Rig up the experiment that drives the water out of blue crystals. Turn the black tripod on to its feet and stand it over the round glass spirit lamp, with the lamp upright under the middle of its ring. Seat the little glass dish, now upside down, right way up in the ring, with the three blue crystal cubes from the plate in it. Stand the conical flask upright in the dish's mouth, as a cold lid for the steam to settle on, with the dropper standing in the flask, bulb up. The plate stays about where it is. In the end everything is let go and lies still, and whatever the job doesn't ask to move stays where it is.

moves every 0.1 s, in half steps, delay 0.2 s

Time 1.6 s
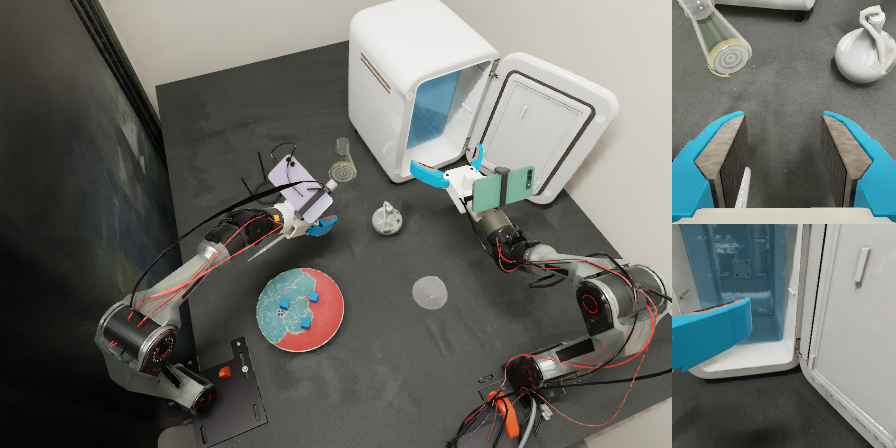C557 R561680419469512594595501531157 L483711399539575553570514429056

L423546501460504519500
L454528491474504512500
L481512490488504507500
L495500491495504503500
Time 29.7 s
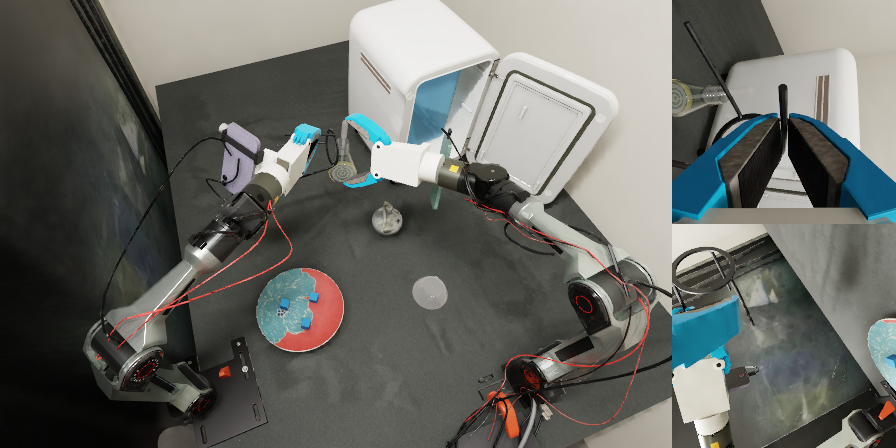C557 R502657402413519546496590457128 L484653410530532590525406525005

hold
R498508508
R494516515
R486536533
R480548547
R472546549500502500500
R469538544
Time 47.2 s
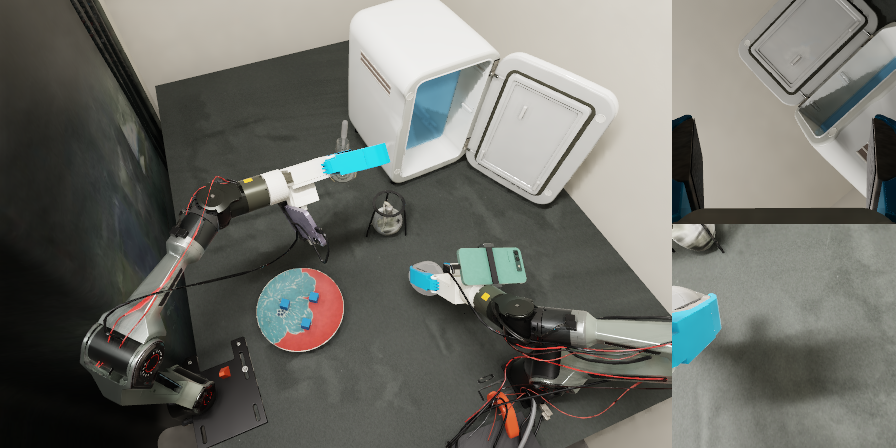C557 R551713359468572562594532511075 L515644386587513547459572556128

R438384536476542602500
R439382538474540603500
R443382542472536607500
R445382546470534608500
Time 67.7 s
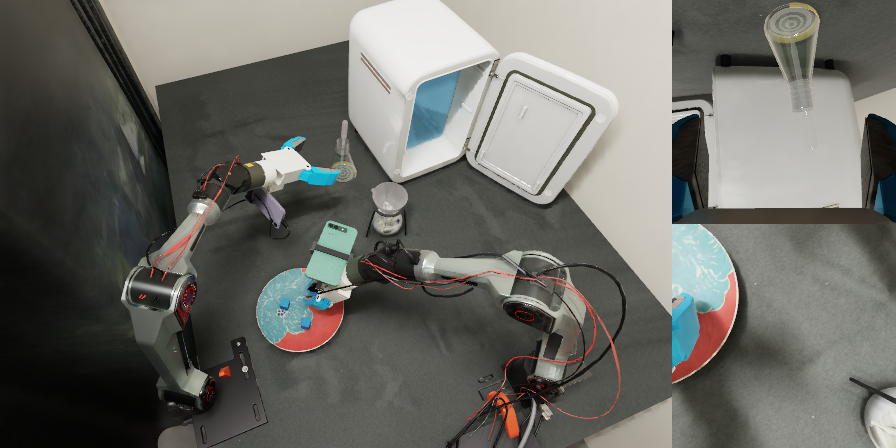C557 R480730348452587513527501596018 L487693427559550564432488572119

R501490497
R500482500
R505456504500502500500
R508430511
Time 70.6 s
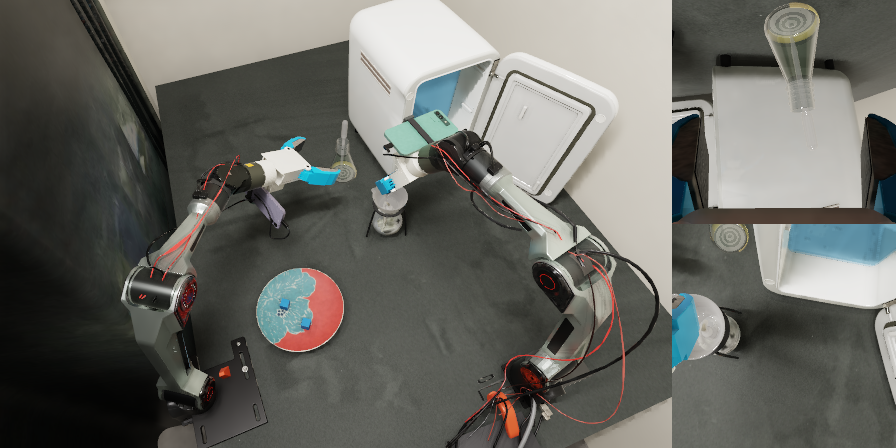C557 R527693405472587540583501556018 L487693427559550564432488572119

hold
hold
R504508503
R504518503
R504528503
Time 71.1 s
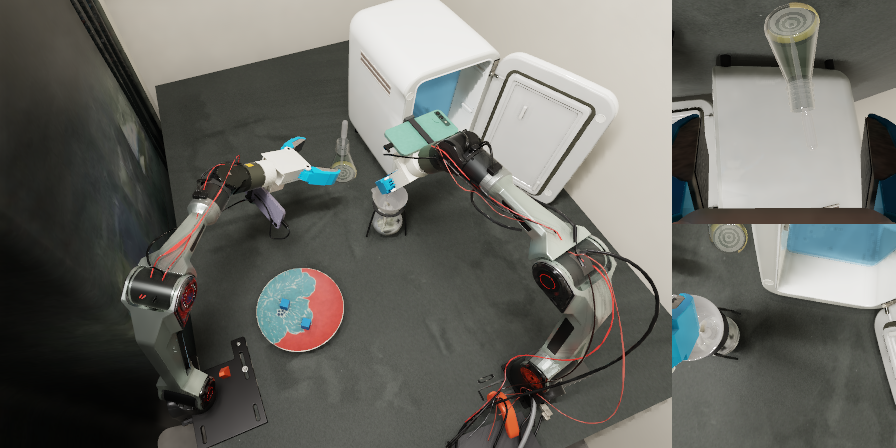C557 R528693406472587540583501556018 L487693427559550564432488572119

R501532502
R498524501
R497516499
R497508499
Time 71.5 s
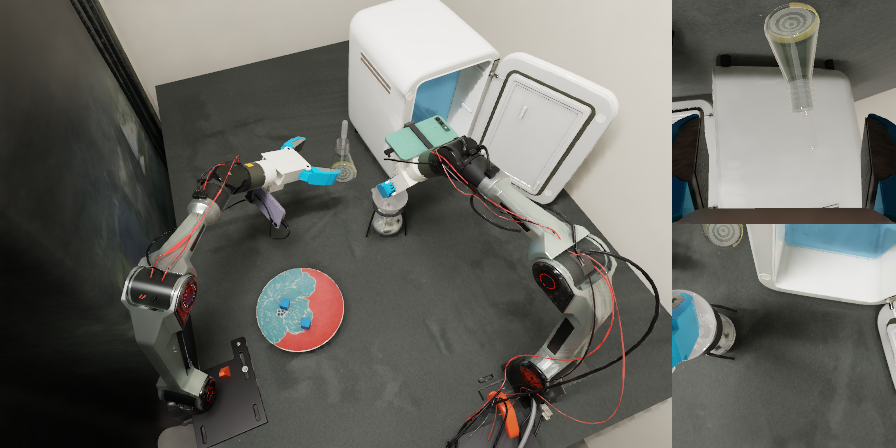C557 R529699406473588540584501555018 L487693427559550564432488572119

hold
R496496497501498502514
R496496497501498502510
R496496497501498502505
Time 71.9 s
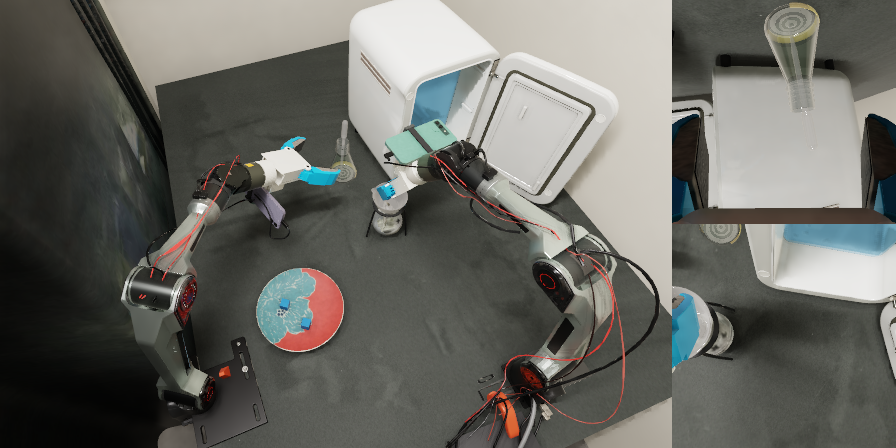C557 R529700406473587540584501555022 L487693427559550564432488572119

R496496497
R496494497
R497494499
R498488501 L489506506495496496500
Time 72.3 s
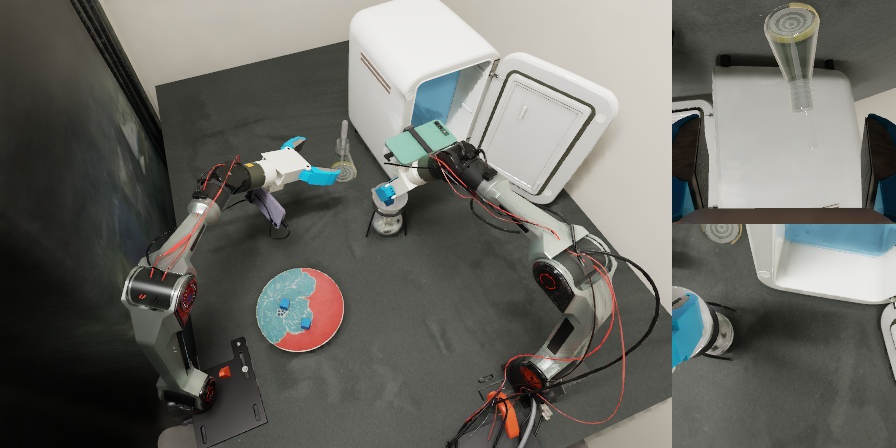C557 R528701406473587540583501555028 L487693427559550564432488572119

R500480500 L481512511492494493500
R493458492 L464524522488490491500
R489440483499496503500 L449532532487488489500
R464436447500488509500 L460524527492492493500
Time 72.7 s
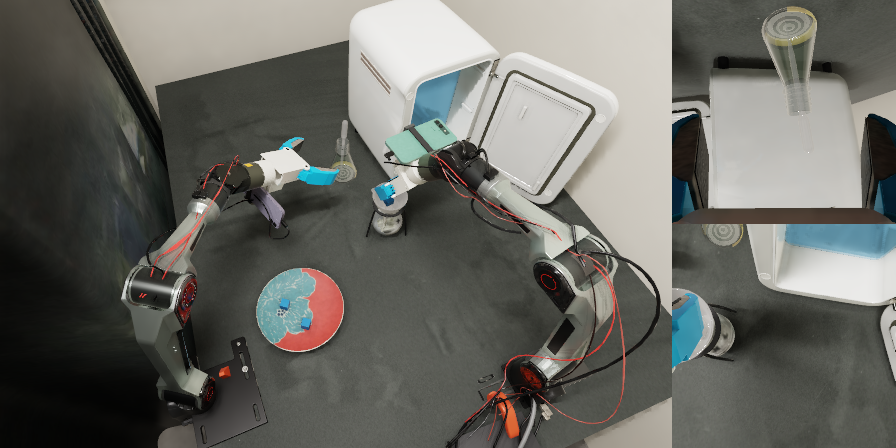C557 R528699406472587541583501555028 L485695429558551564430490571119

R440440412499482514500 L474512519
R414460380498472517524 L492498507
R398484360498466517524 L504488500
R393518358497460511513 L510486497
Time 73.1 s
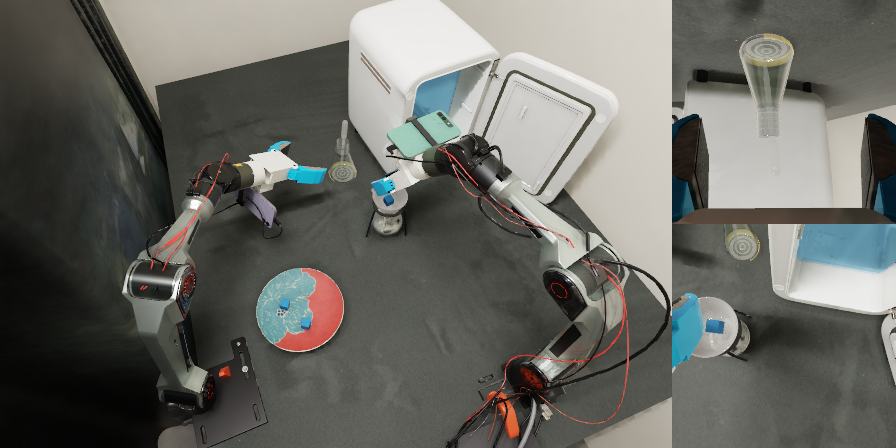C557 R521687397463584540579506561039 L476701433555553565425495566119

R392536365497458506500 L510486497
R393556374500454500500 L510488497
R395568379500454496500 L510486497
R398578385502454492500 L508488498
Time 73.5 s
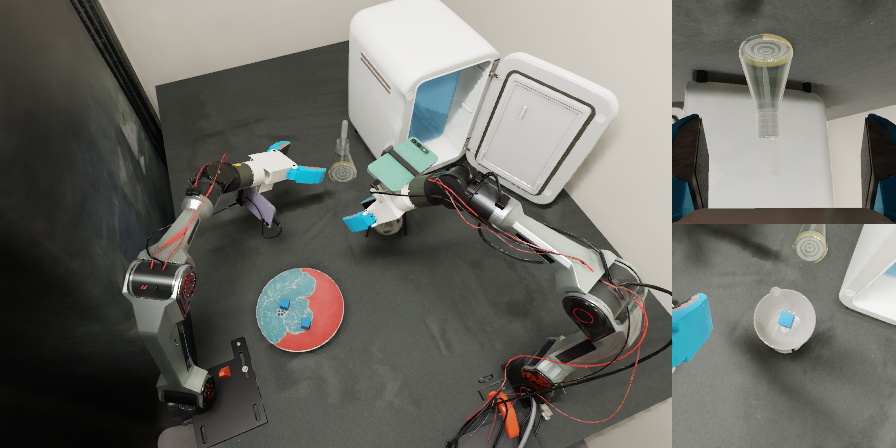C557 R504691374451583528562510578051 L477701433555553565426496567119

R400590388503454489500 L506492499
R403602389504452486500 L502496499
R404608391504452486500
R412602398505456488500
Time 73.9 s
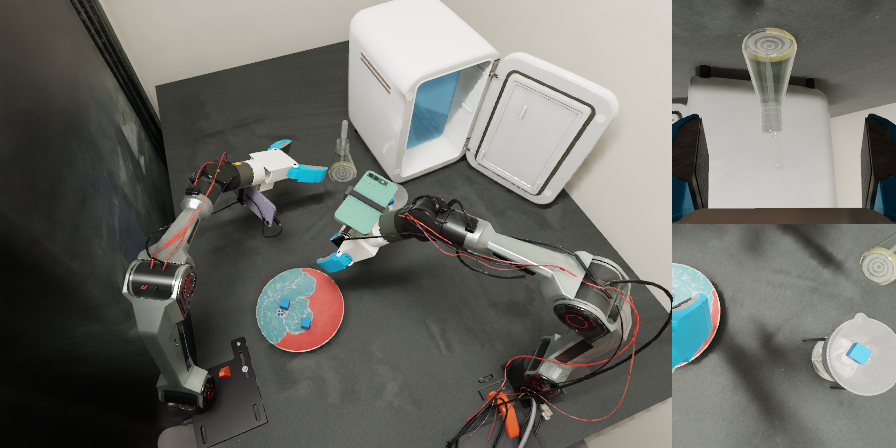C557 R489703356449584517540506592051 L478699433556552564426496568119

R420592407506462490500
R442562436506474494500
R460536460504484498500
R475512484503492501500
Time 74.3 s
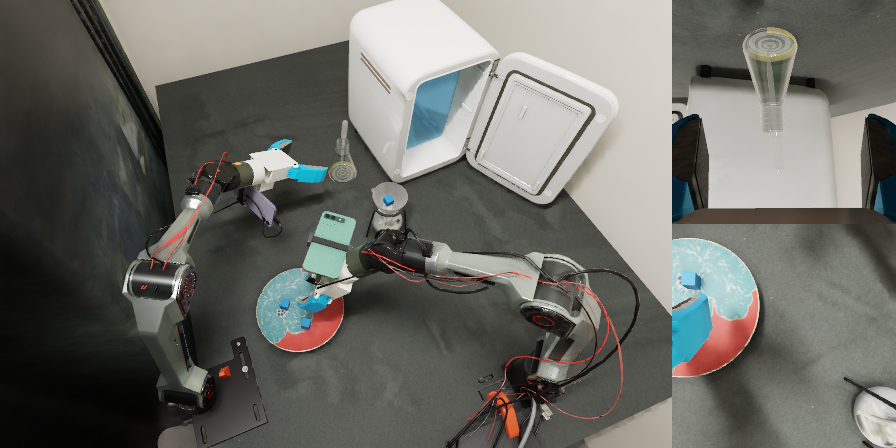C557 R477720340452588507519502598051 L478699433557552564427496568119

R484502495
R486500496
R488500495
R490500494
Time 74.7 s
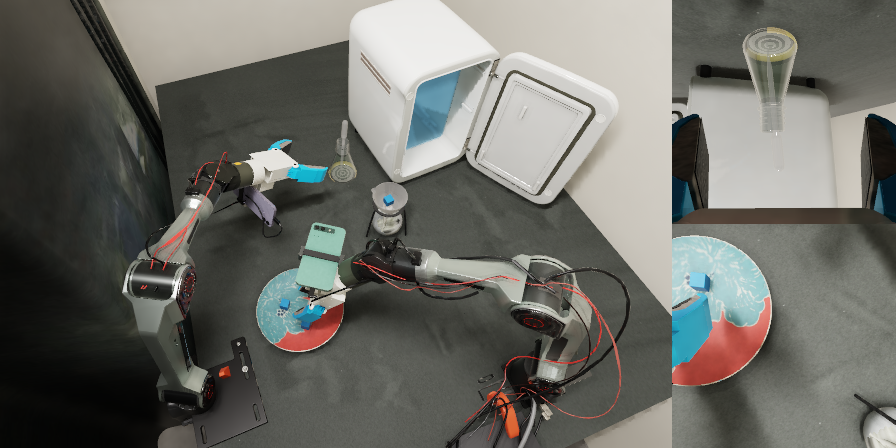C557 R476721339452587507516501599051 L478699433557552564427496568119

R490502494
R493502495
R495502496
hold
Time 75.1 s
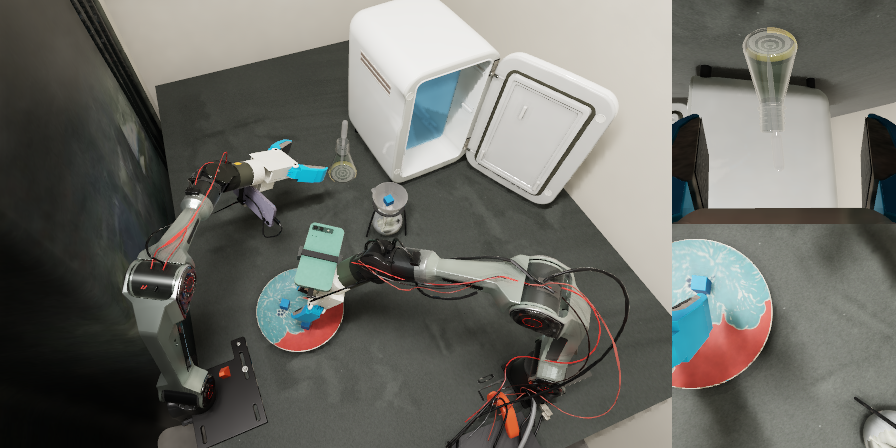C557 R475721338451587507515501599051 L478699433557552564427496568119

hold
hold
hold
R495504503500504500500
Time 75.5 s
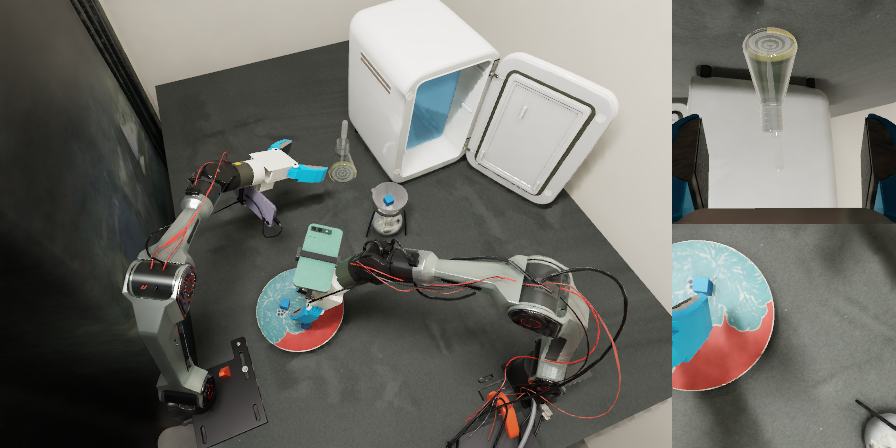C557 R474721338451587507515501599051 L478699433557552564427496568119

R486508508500510500500
R467518515500522500500
R453524526500530500500
R449530528500534500500
R454534528500534500500
R467532523501530502500
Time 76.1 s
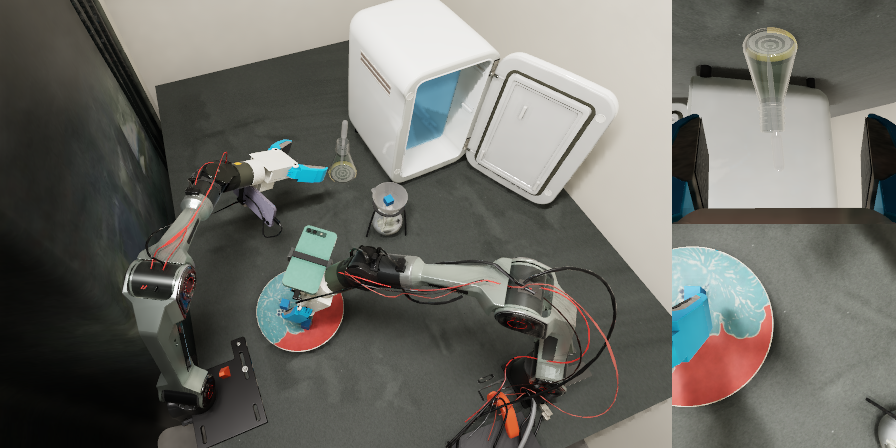C557 R467725340453588513528501596051 L478699433557552564427496568119

R477530520501524502500
R487518514501516502500
R490508510501510502500
R495498507501504502495
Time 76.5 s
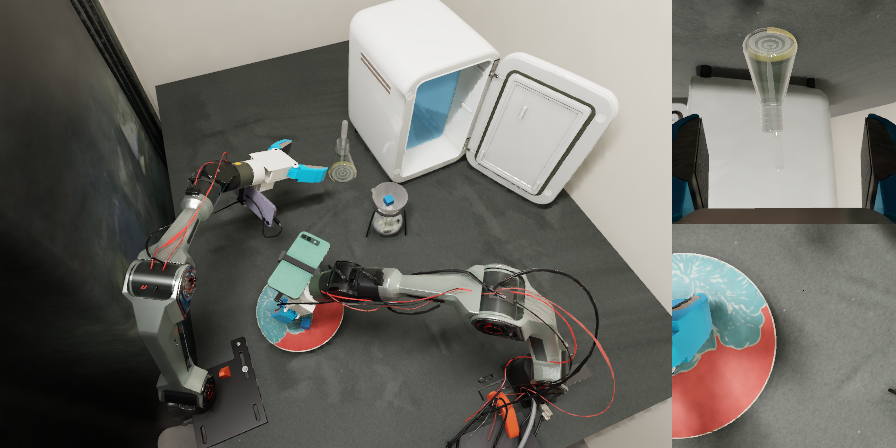C557 R463731343456588519542501591051 L478699433557552564427496568119

R497496506501502502495
R497496504503500501490
R497496504503500501490
R498496505503500501490
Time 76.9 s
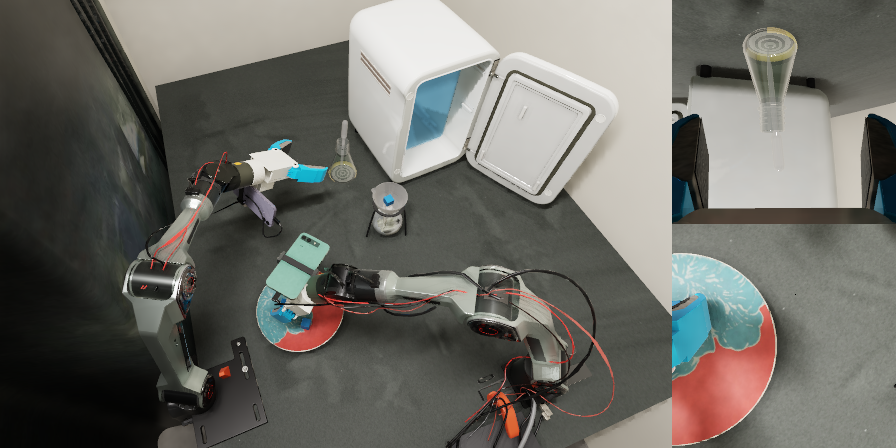C557 R463731343456588520544502590044 L478699433557552564427496568119

R497496504503500501490
R497496504501500502490
R499496503501500502490
R498498501501500502490
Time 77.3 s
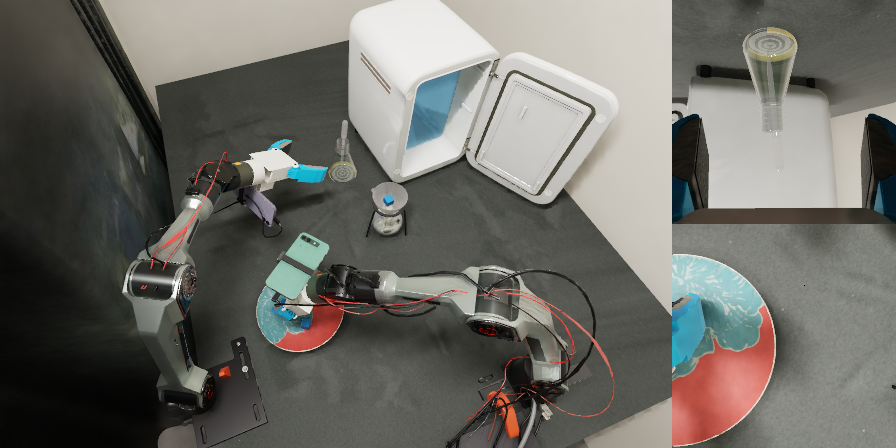C557 R463731343456588521544501590029 L478699433557552564427496568119

R501500502500500500490
R503500501500500500490
R504502500499500498491
R504502500499500498491
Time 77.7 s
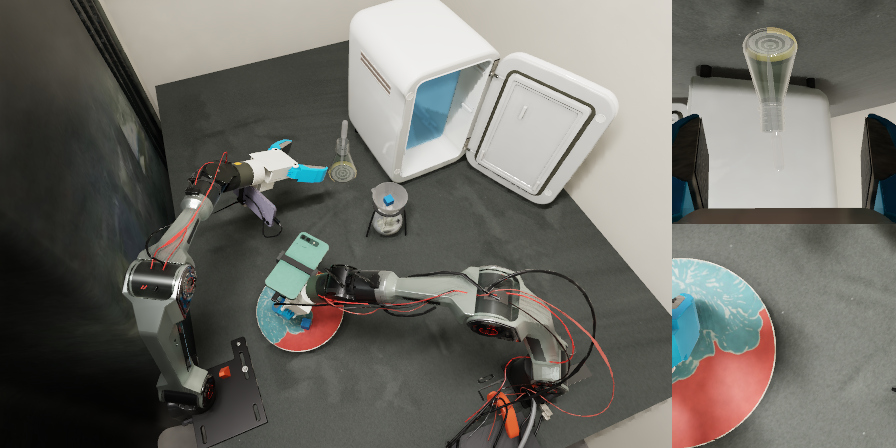C557 R462731344455587521544501590018 L478699433557552564427496568119

R504502500499500498495
R503502501499500498495
R503502501499500498495
R503502501500500500505
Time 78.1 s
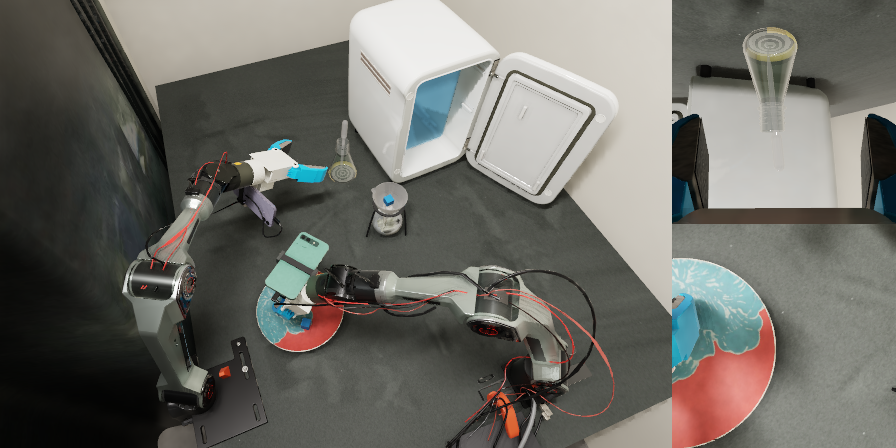C557 R462731343455587521544501590018 L478699433557552564427496568119

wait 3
R503492501
R503484501
R507460505
R515436510499504498500
R539420534496510497500
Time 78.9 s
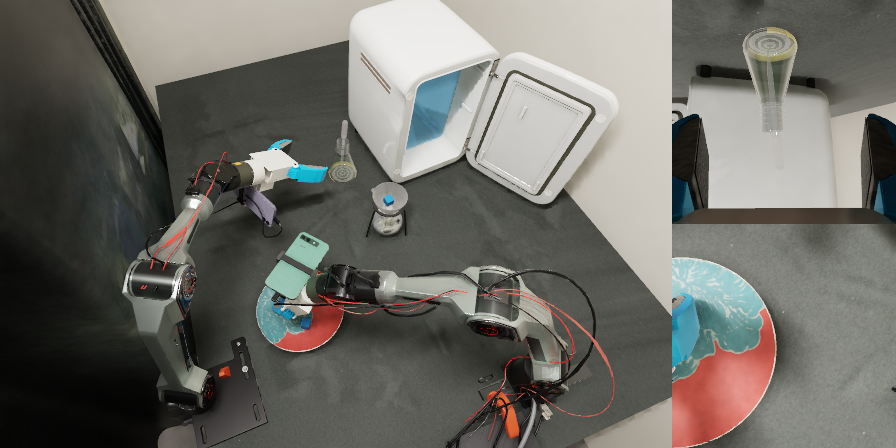C557 R462731343456587521544501590018 L478699433557552564427496568119

R564414554495516498500
R592422577494524497500
R611430587493528495500
R622438590493530495500
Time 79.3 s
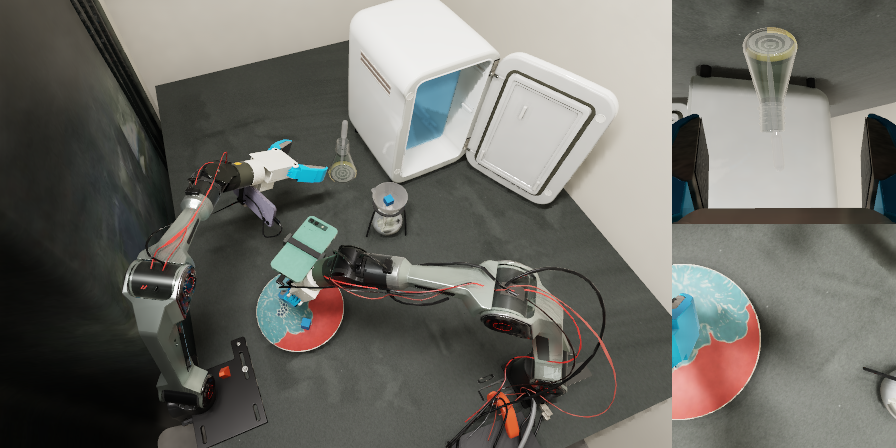C557 R469719349458588521549502587018 L478699433557552564427496568119

R628444588491528496500
R628448585494528497500
R627448583494526497500
R625446582496524497500
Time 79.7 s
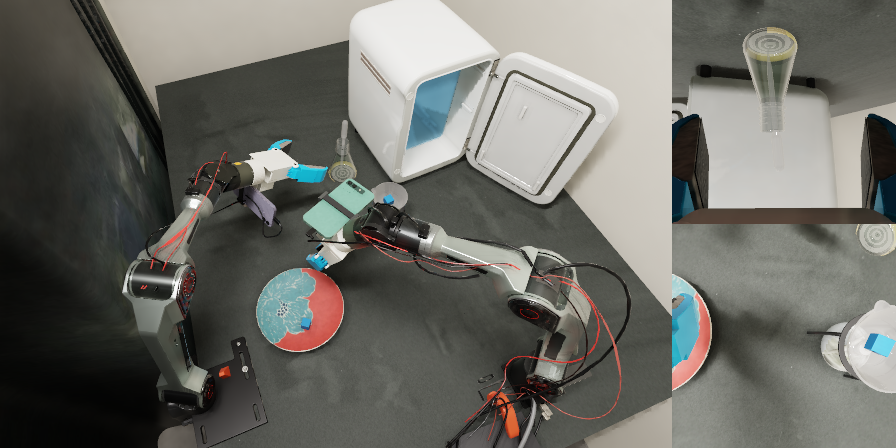C557 R490706368464590526565505576018 L478699433557552564427496568119

R625446582499524498500
R621438584504522500500
R618432586508522502500
R612434585511520503500
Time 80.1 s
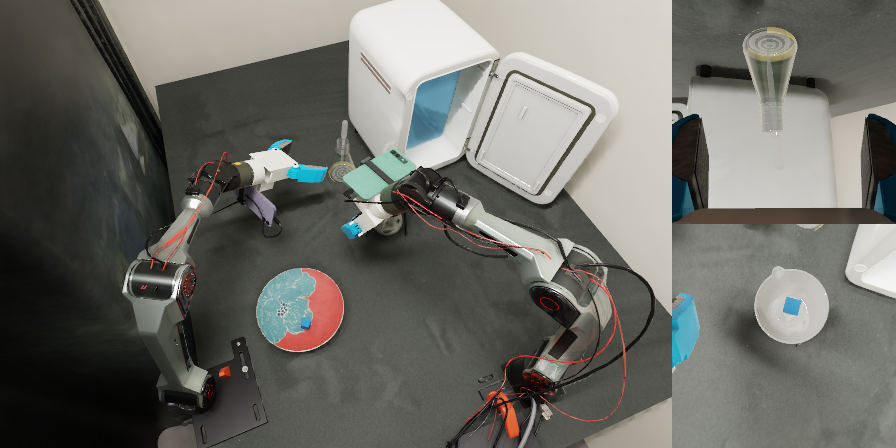C557 R511698382469590530576504565018 L478699433557552564427496568119

R609440582513518502500
R581468561510512501500
R557492542507508501500
R525506521
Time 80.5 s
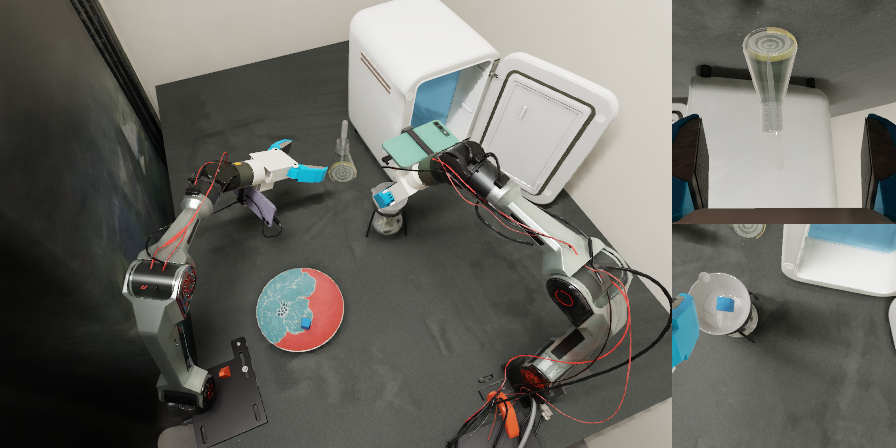C557 R527690395472588538582502557018 L478699433557552564427496568119

R507514508
R497508504
R495500503
R496494505
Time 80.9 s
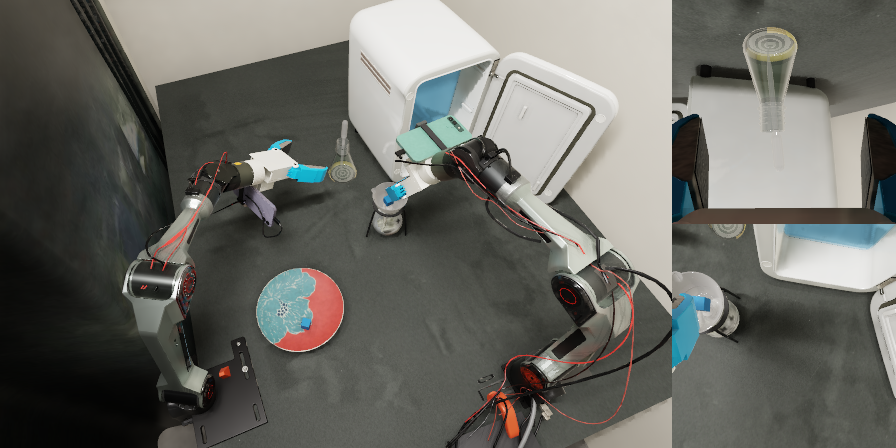C557 R533692398473588539584501555018 L478699433557552564427496568119

R496492505
R496494505
R496494505
R496494502
R498496501
hold
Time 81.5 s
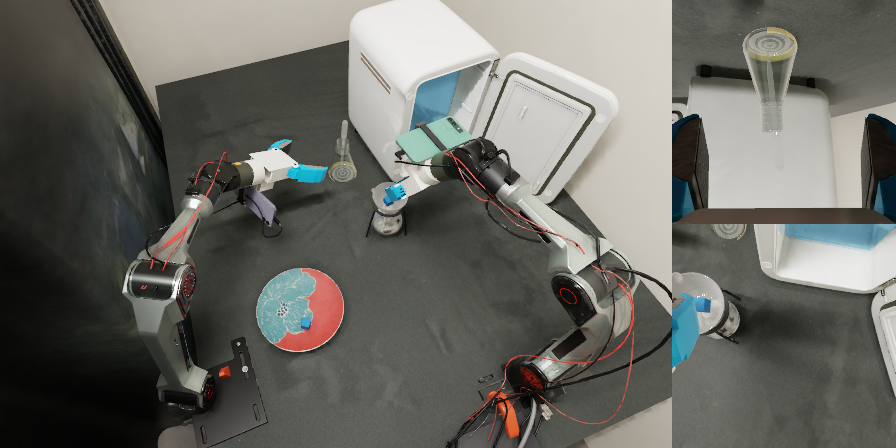C557 R532691399472587540583501555018 L478699433557552564427496568119

hold
hold
R498508501
R497514504
R497522504
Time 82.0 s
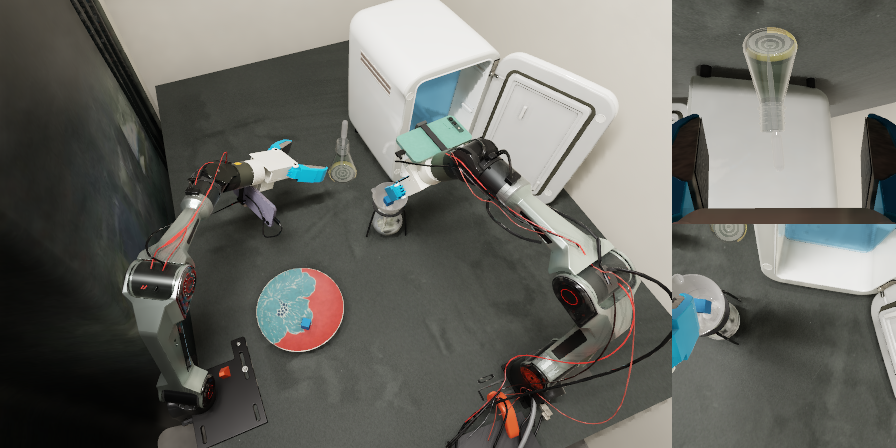C557 R532691399472587540583501555018 L478699433557552564427496568119

R497528504
R497530504
R496530502
R496522502
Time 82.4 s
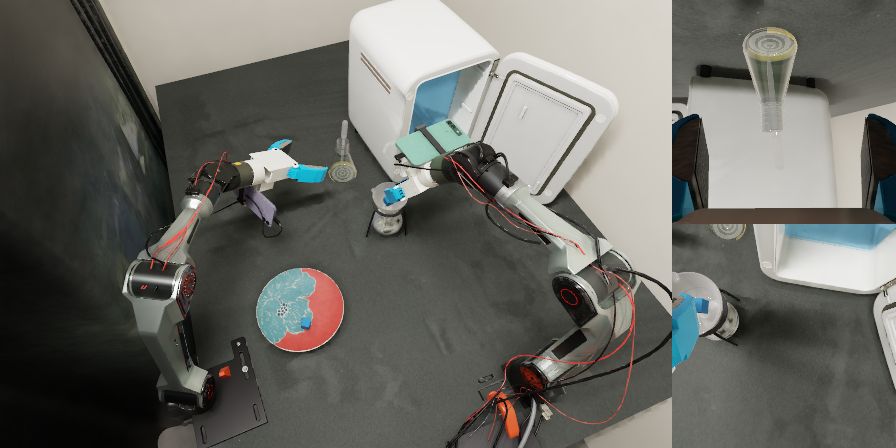C557 R532694399472587541583501555018 L478699433557552564427496568119

R498518501
R498510501
R497508499
R497506499499500498514
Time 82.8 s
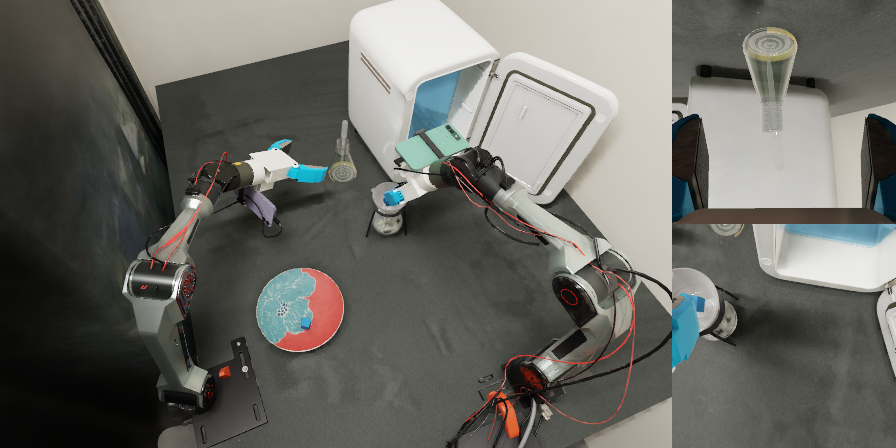C557 R532697399472587541584501555018 L478699433557552564427496568119

R497506499499500498510
R497506499499500498505
R497506499
R497506499
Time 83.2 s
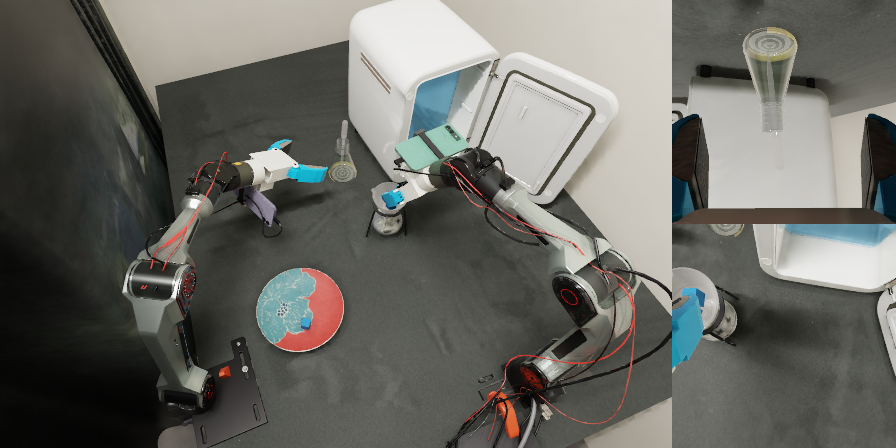C557 R532697399472587541583501555028 L478699433557552564427496568119

R498504501
R504494498
R506484494
R511464483
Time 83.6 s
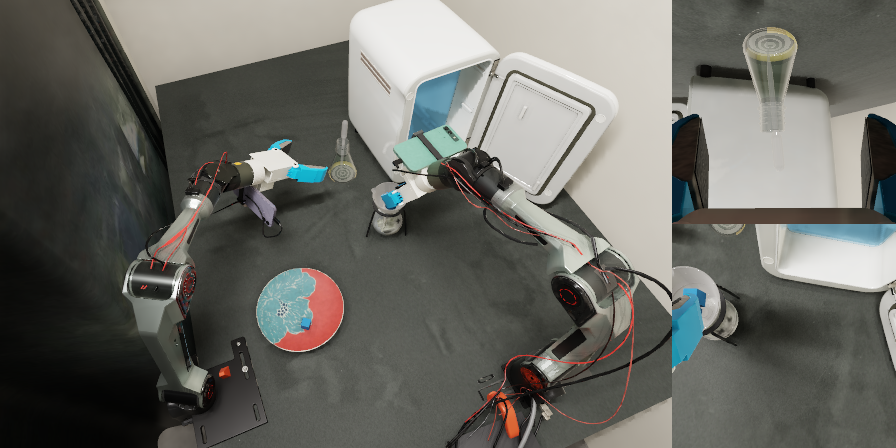C557 R532698399472587540583501555028 L478699433557552564427496568119

R515446469
R498454442497494499500
R479470420496488500500
R451506390487482500500
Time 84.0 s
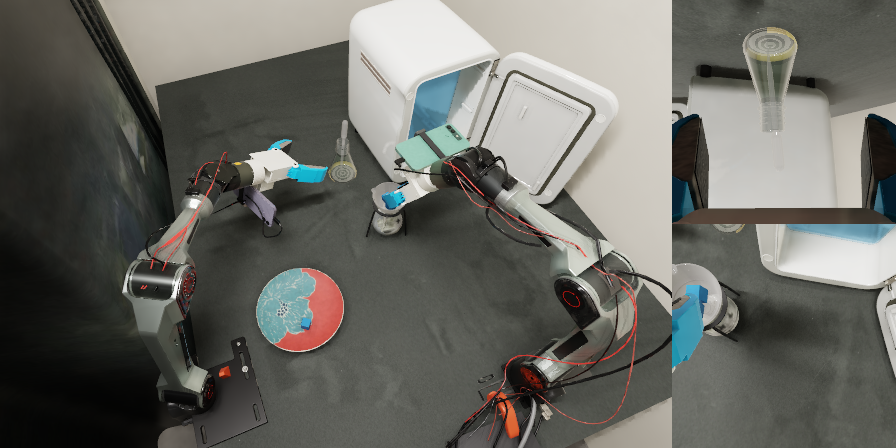C557 R533693396473588540583501555028 L478699433557552564427496568119

R437536368479480500500
R432556350469484501524
R431562344462488500524
R430558342462488500512
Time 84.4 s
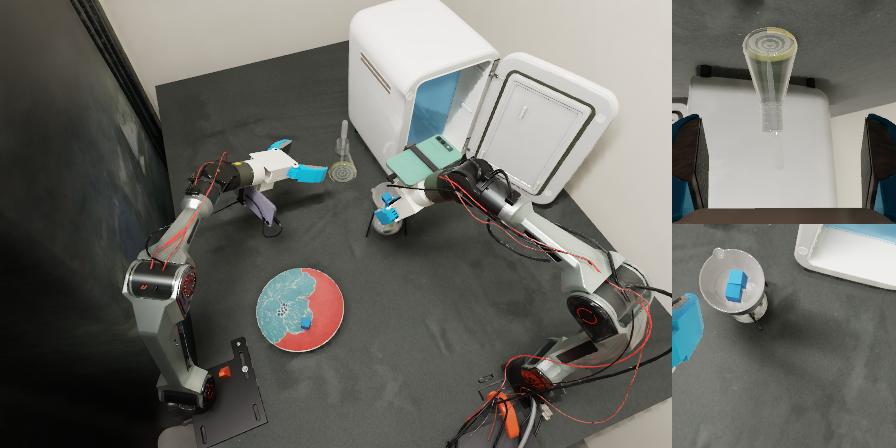C557 R523696378469590530577505564039 L478699433557552564427496568119

R429556345463486500500
R424564352478476498500
R420570357491468496500
R410572369513454502500
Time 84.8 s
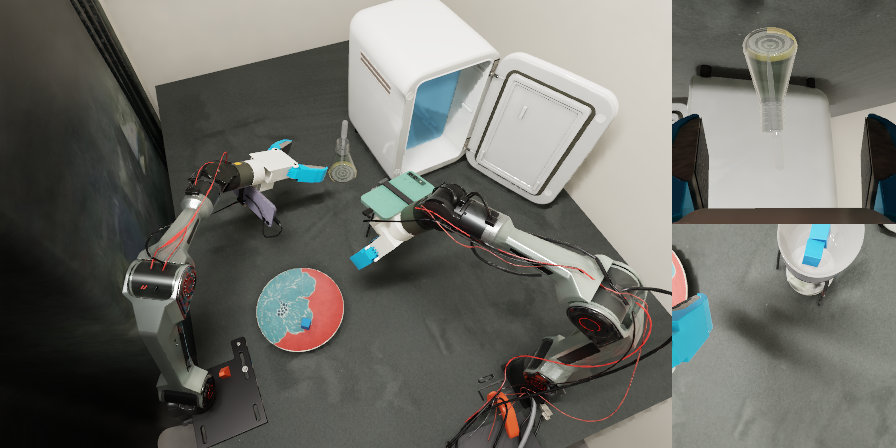C557 R512703357466593514572516568051 L478699433557552564427496568119

R399568382527444508500
R404560400535442515500
R409552413538442516500
R437532443528460514500
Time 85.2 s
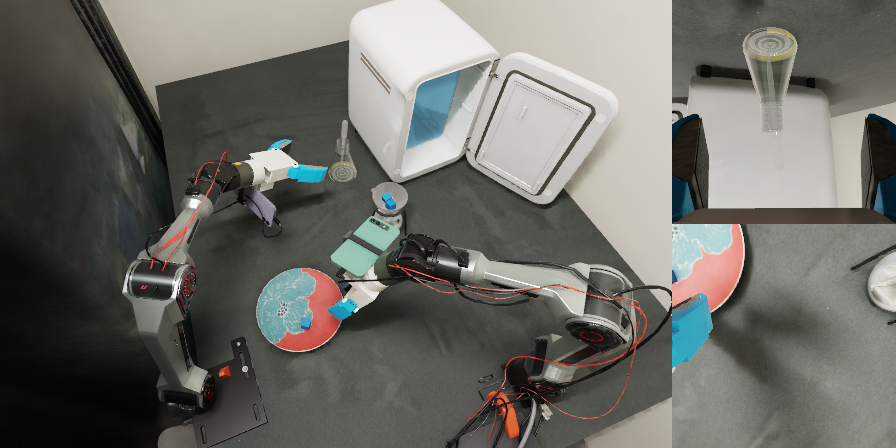C557 R495716332461592510547511587051 L478699433557552564427496568119

R462518468519474510500
R484506491509488504500
R496502500505494502500
hold
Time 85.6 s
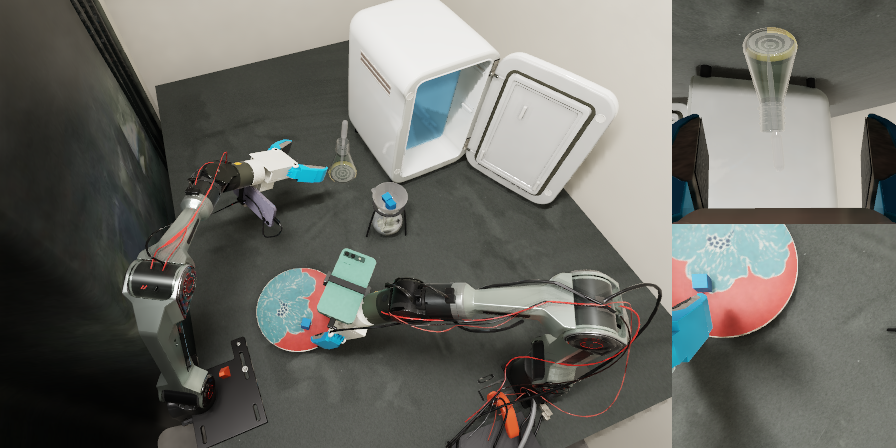C557 R487721324453587513531502595051 L478699433557552564427496568119

hold
hold
R503504501
hold
